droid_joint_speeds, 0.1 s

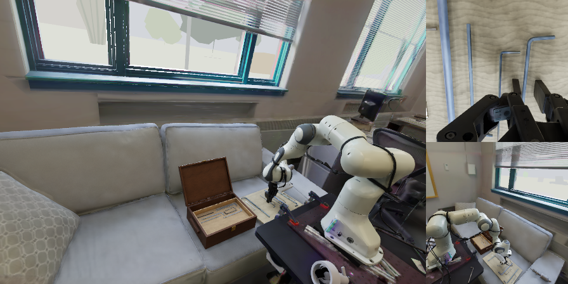R joints -21 82 -3 -85 8 162 -34, 494 -230 28, -9 4 -99, -7 100 5, 20. Camera -196 864 991, 73 -53 -43, -52 -84 16

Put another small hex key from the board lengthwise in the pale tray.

[-0.01, 0.00, 0.00, 0.00, -0.02, 0.00, 0.01, 0.77]
